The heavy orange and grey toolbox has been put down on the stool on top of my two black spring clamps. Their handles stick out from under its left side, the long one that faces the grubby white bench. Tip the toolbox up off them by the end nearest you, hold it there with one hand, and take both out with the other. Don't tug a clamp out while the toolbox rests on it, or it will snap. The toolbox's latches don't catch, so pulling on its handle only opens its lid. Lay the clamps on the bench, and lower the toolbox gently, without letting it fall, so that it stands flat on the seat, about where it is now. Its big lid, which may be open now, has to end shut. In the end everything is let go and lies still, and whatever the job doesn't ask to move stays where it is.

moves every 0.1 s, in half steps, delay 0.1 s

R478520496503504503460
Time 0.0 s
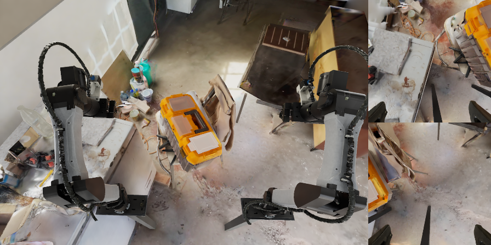C558 R605651352502590544600501493093 L426656359500587549600500499093

R457538491509508505460
R437550486512512509460
R453524494515514505460
R460520500519518507460
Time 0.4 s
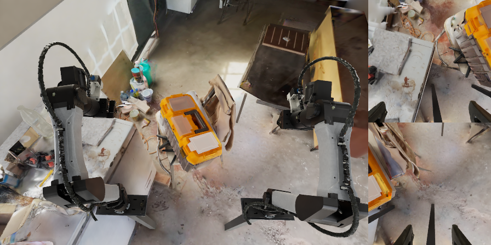C558 R597660349500590543600504493035 L426656359500587549600500499093

R458530504521520507476
R446548497520520509494
R461526501518518509500
R466522505520522509500
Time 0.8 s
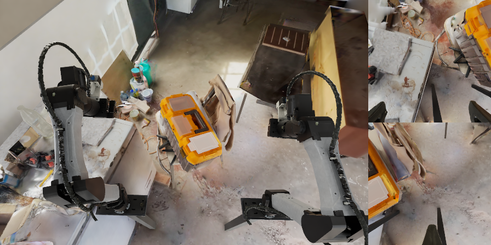C558 R589668346499588548599507489000 L426656359500587549600500499093

R462528505522522510500
R448546496519520511500
R464528500518520509500
R468526506522524510500
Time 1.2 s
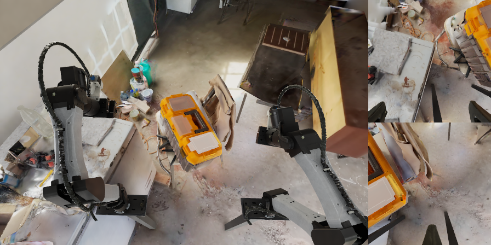C558 R581676344498585553598512485000 L426656359500587549600500499093

R466532507523524513500
R455546496523522513500
R470528502519522511500
R470524506523524513500
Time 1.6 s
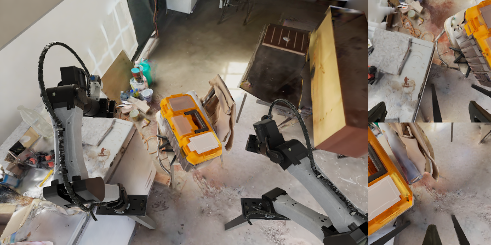C558 R573685341497582557597516482000 L426656359500587549600500499093

R468528507524526515500
R456544497524524515500
R468528501521522514500
R471526504524524515500
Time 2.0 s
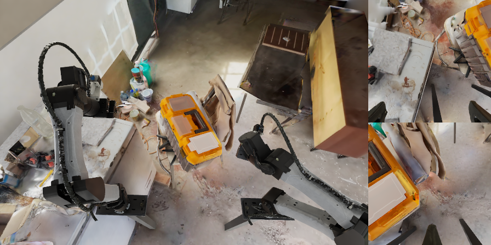C558 R566694339497578562595521478000 L426656359500587549600500499093

R466530505525526518500
R457548495525524518500
R470530502522522516500
R471528504523524519500
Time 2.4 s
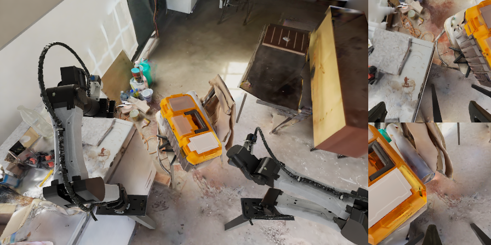C558 R559702336496573568593528475000 L426656359500587549600500499093

R466530500527524520500
R456544493529522521500
R469530497525520520500
R474528501527522525500
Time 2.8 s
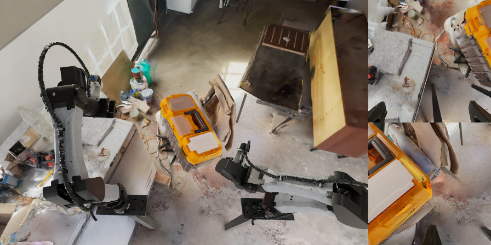C558 R553712333497569573590534472000 L426656359500587549600500499093

R468528501530520528500
R461548490531518526500
R472532496526518522500
R470528500530518530500
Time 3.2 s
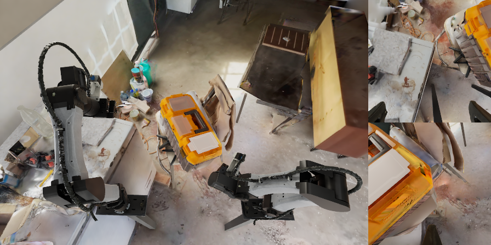C558 R549722330496562578587541471000 L426656359500587549600500499093

R470530502532518535500
R470552495533516533500
R477532500528514529500
R473530505529514536500
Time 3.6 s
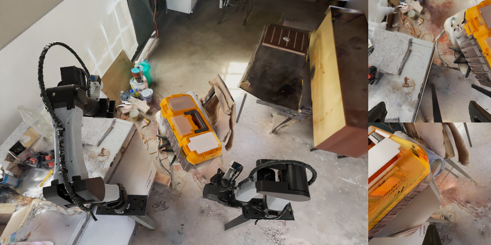C558 R545732328495554584582551472000 L426656359500587549600500499093

R468532506534514540500
R471552502534514536500
R464554504536514543500
R460548511537514552500
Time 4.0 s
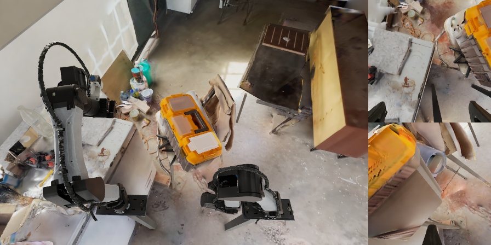C558 R543744327493544590574562475000 L426656359500587549600500499093

R466538511532512546500
R474538512532514546500
R472542513534516548500
R485534512529516536500
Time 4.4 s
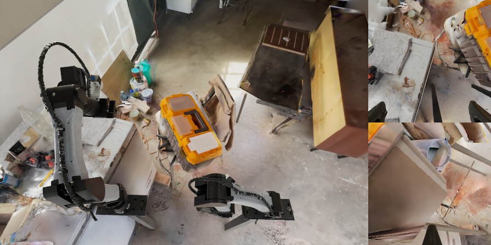C558 R537755328490530595558579481000 L426656359500587549600500499093

R489536513529518536500
R488532515529522536500
R495528513524518528500
R501524515521520525500
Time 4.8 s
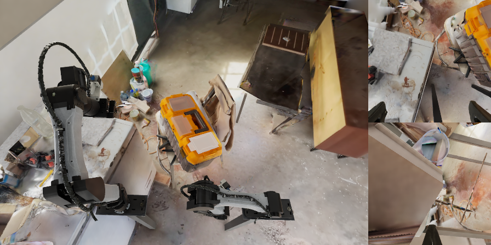C558 R532765329492518598540591487000 L426656359500587549600500499093

R505518515520522522500
R500522517518522519500
R510516514515518512500
R517512512512518509500
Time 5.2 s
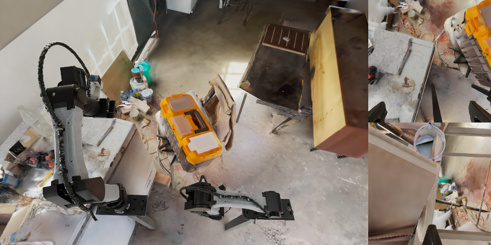C558 R528770331496510599525597491000 L426656359500587549600500499093

R517508512511516506500
R510508514509516505500
R512510513509516503500
R515512512508516503500
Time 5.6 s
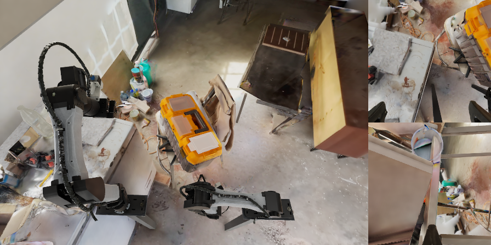C558 R527771333501506600516599494000 L426656359500587549600500499093

R515514512508514501500
R517512511506514500500
R519508507505512498500
R521506501505508493500
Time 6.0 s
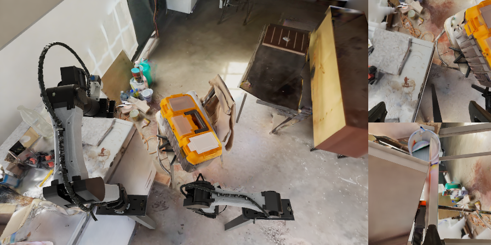C558 R526773335505504600510599495000 L426656359500587549600500499093

R522504499503508491500
R520506499503506491500
R520506499503506491500
R517506500502504490500
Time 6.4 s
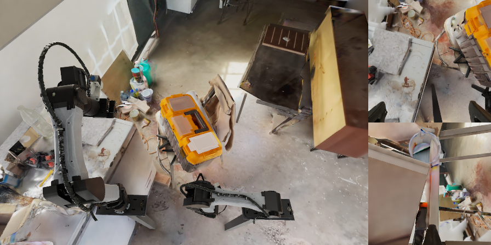C558 R527773335507503600510599496000 L426656359500587549600500499093

R513502500501504492500
hold
hold
hold
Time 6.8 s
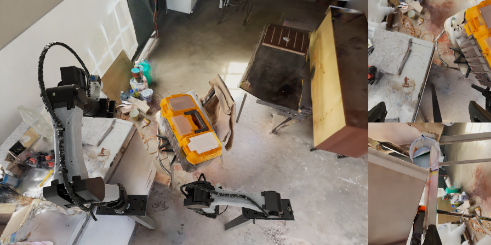C558 R529774335509502600513599497000 L426656359500587549600500499093

hold
R496498501
R494498500
R494496500
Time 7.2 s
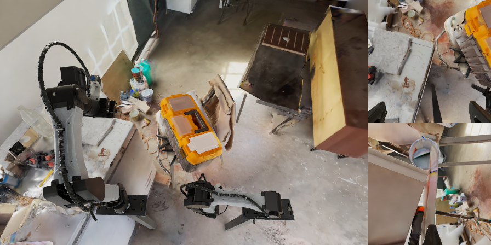C558 R529774335509502600515599496000 L426656359500587549600500499093

R494496500
R494496500
R494496500
R494496500
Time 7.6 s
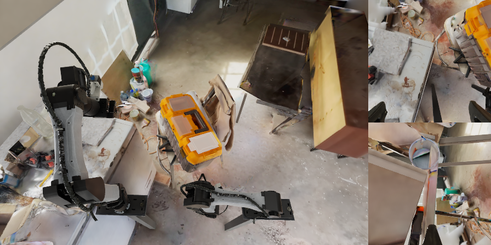C558 R529774335509502600514599497000 L426656359500587549600500499093

R496496501
R496498501
hold
hold
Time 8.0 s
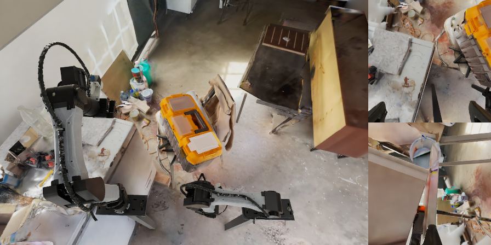C558 R528774335509502600513599497000 L426656359500587549600500499093

hold
R492500516497500501500
R483498530495500502500
R475496546492500504500
R466496554492498504500
R461496550492494504500
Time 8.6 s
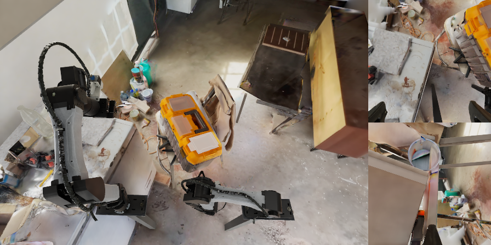C558 R528773340512504599512599495000 L426656359500587549600500499093

R461496543492492504500
R470496525494492500500
R474492518494492500500
R478490513494492498500
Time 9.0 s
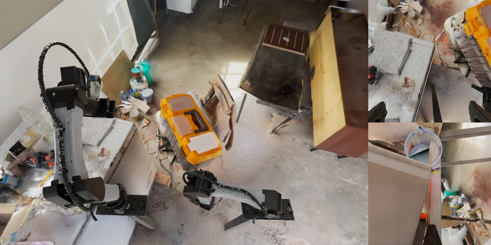C558 R524772346513506599510599492000 L426656359500587549600500499093

R485488512494494498500
R491486507497494497500
R492480505
R494474506
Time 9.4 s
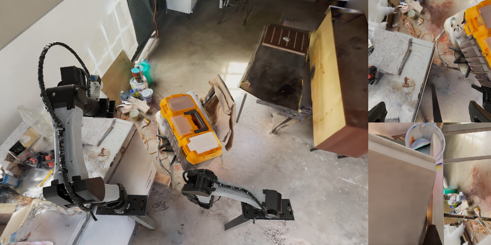C558 R522771347510508599512599490000 L426656359500587549600500499093

R494468506
R492460505502502507500
R491462507503504510500
R488462509506506513500
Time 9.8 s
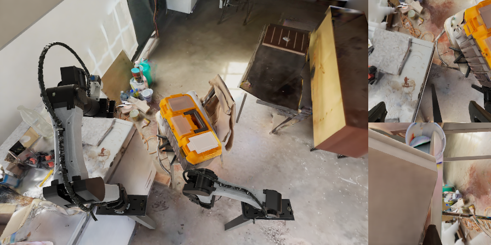C558 R523771346508511599517598488000 L426656359500587549600500499093

R491464507508506513500
R490464509509508516500
R490464509509508516500
R490464509509508516500
R490464509509506516500
R491466507509506516500
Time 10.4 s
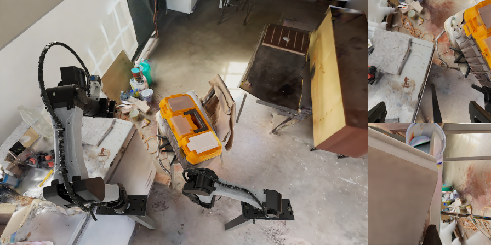C558 R523771346507512599518597487000 L426656359500587549600500499093

R491466507510506514500
R491472507506506513500
R492480505505504510500
R492490504502500507500
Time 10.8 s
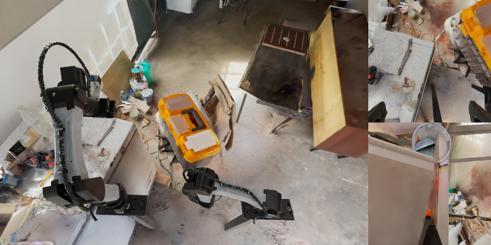C558 R523767347510509599513599490000 L426656359500587549600500499093

R494500504
R495502502
R495502502
R495500502 L512528502501502498460
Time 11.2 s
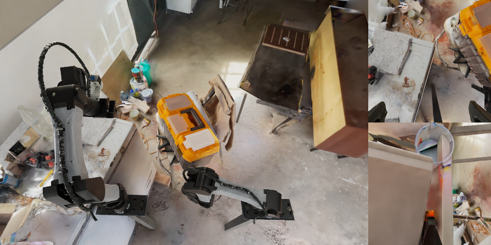C558 R522766347511508599512599490000 L426656359500587549600500499093

R494496504 L524556504501506496460
R494494504 L528560506503506497462
R494488504 L529554513510506497482
R492482504 L530550522514506497491
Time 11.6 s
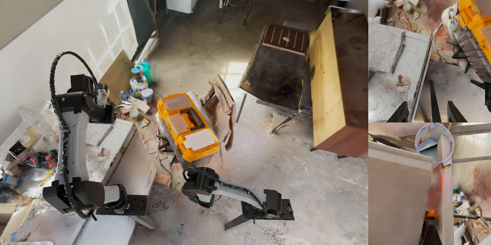C558 R523766347511508599512599490000 L429666358503589545600499496041

R492480504 L527546518512506496500
R492476505 L529550521512506496500
R492474505 L532554522515506495500
R490472505 L531548520515506495500
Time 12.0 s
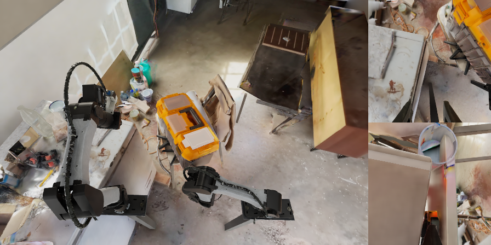C558 R523764347510509599512599490000 L433677359506589546600498492036

R489466507 L531548520515506495500
R487460508 L534550523515506493500
R487462508502500505500 L533546520513506492500
R486458510503500510500 L534550519513506492500
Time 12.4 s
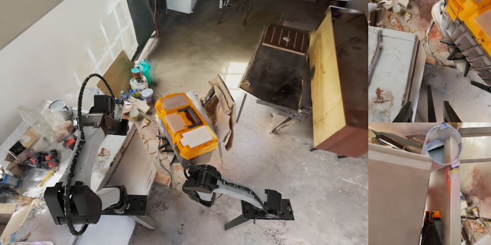C558 R523761348510510599516598489000 L438689359509588547599497488036

R484454509504500512500 L534550523515506493500
R484456509503502514500 L534546519515506493500
R483452511504502518500 L536548519515506493500
R483450513505502521500 L537550522515506493500
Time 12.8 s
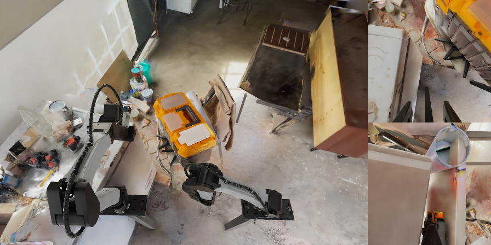C558 R523758348510511599522597488000 L442700359512587548599495485036

R483452513506502524500 L533544520515506493500
R482448515508502526500 L533550520513506492500
R481444517507502528500 L535556521513506492500
R481446517508502531500 L536554517512506491500
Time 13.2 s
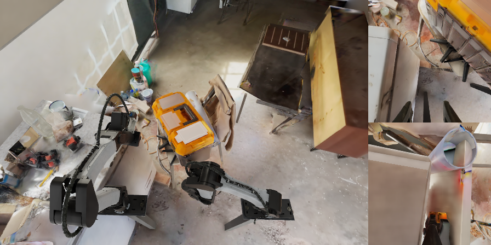C558 R522754349510511599526596487000 L447710359515585551598494481036

R481446517508502531500 L539556516512508491500
R481448518507504532500 L539556521514508490500
R481448518509504533500 L536550519513506492500
R479446518510504536500 L539554516513506492500
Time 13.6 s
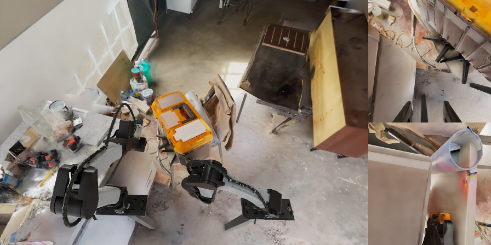C558 R522751349509512599528595486000 L452722359519584550597492477036

R479446518510504538500 L541552517516506491500
R481448518510504538500 L536546517516506491500
R484446520510504538500 L537550516516506491500
R490450522510504538500 L541548517518508492500
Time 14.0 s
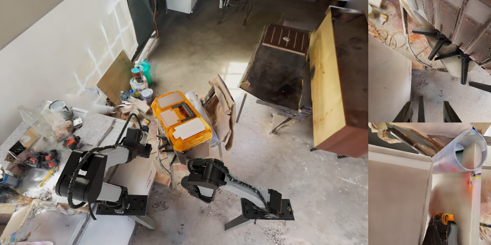C558 R522749350509512599529595486000 L457734357522583550596491473036

R492454523510504538500 L539542516518508492500
R497456525508504537500 L542544513518506492500
R501454526509504539500 L545542516520506490500
R499452527508504541500 L541538515520506490500
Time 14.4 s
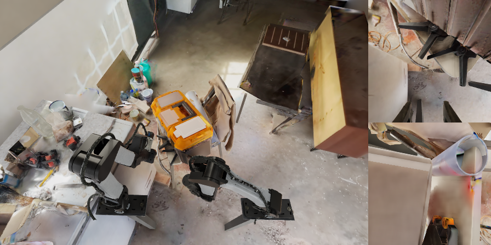C558 R524748352510513599530594484000 L463745355527582550594489467036

R501454526510504542500 L543536509522506491500
R501456526510504544500 L552532510527506489500
R497456525510502544500 L550526510525506490500
R496456524512502545500 L550514510525506490500
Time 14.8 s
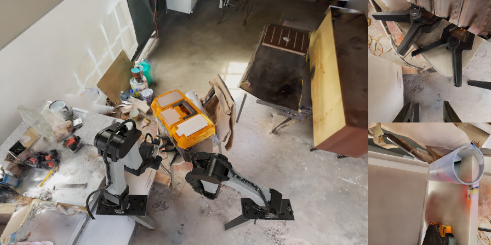C558 R528748354511516598531593481000 L469756351532580550591488461036

R491454524513502545500 L547496517530504487500
R486452522515502548500 L546496513527504489500
R484450522515502548500 L537500505522502491500
R476448519516502549500 L524492511517498493500
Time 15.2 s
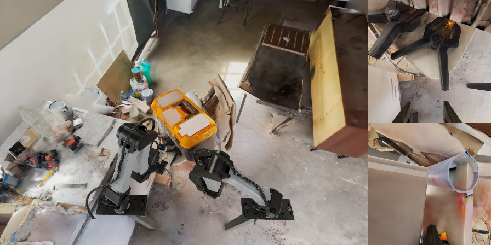C558 R532749355512519597532592478000 L476760349537575554588489455036

R472446520518502549500 L519488511515498493500
R470446519518502549500 L517488511515498495500
R472446520518502549500 L516496502511500498500
R472446520519502547500 L516500497509500499500
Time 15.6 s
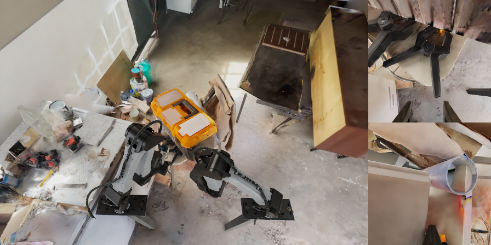C558 R534749355512520597531592477000 L480759349540571558587489453036

R472446520517502547500 L515500501509500499500
R473444516520502545500 L513500500509498499500
R473444516520502545500 L512502502507498498500
R471444515520502545500 L507500505507498498500
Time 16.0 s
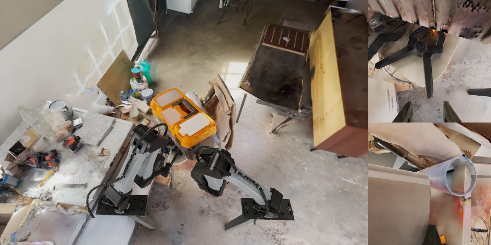C558 R534750356512521597531592476000 L483759348542569559586490450036

R469442514520504545500 L502498507505496498500
R469440514522504546500 L500498506
R469440514522504546500 L498498506
R469442514522504544500 L499500504
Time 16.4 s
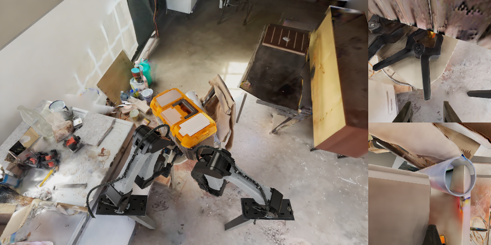C558 R535750356511522597530592476000 L484759348542568560586490451036

R470442513520504544500
R470444513521504542500
R470444513521504542500
R472446513521504542500
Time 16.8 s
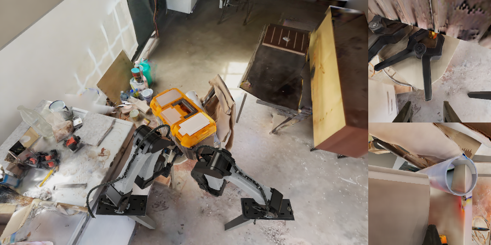C558 R534749357511521597529593476000 L483759348541568561587491451036

R472446513521504542500
R472446513521504542500
R472446513521504542500
R472446513521504542500
R472446513521504542500 L509518510504502501500
R472446513521504542500 L517534517505502504500
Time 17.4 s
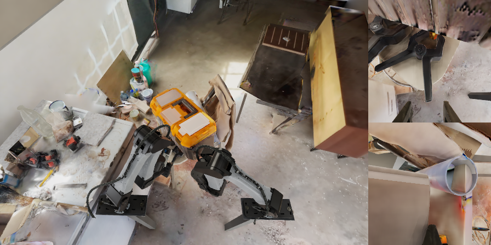C558 R534749357511521597529593476000 L484759349541567562587491452036

R472446513521504542500 L520538520507502505500
R472446513521504542500 L518528521508502503500
R472446513521504542500 L511520521506502502500
R472446513521504542500 L507518517
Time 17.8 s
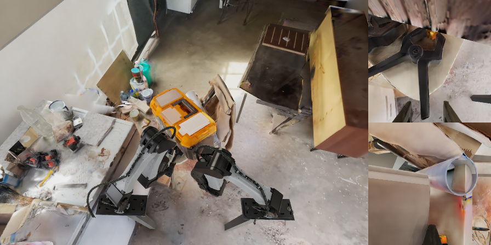C558 R534749357511521597529593476000 L487765352541566563587492451036

R472446513521504542500 L505516515
R472446513521504542500 L502512507
R472446513521504542500 L500514506
R472446513521504542500 L500514506
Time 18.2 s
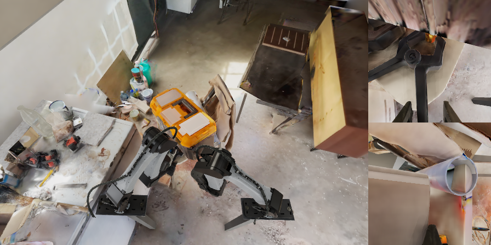C558 R534749357511521597529593476000 L489767354542565563586493450036

R472446513521504542500 L500518506
R472446513521504542500 L498520506
R472446513521504542500 L495518502
R472446513521504542500 L492512499
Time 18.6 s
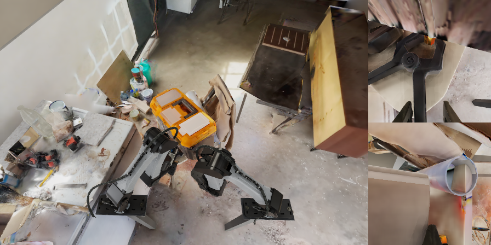C558 R534749357511521597529593476000 L490769355542564564586493450036

R472446513521504542500 L492508499499502504463
R472446513521504542500 L491508497499500504463
R472446513521504542500 L493508495499502504486
R472446513521504542500 L494504498497502503487
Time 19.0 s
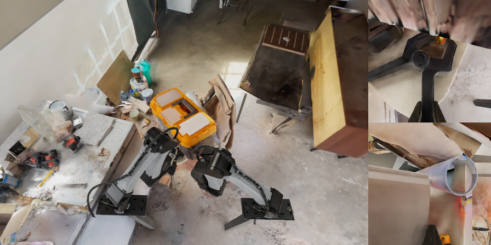C558 R534749357511521597529593476000 L490770356542564564586494450013

R472446513521504542500 L494504498497502503487
R472446513521504542500 L494504498497502503487
R472446513521504542500 L494504498
R472446513521504542500 L497504497
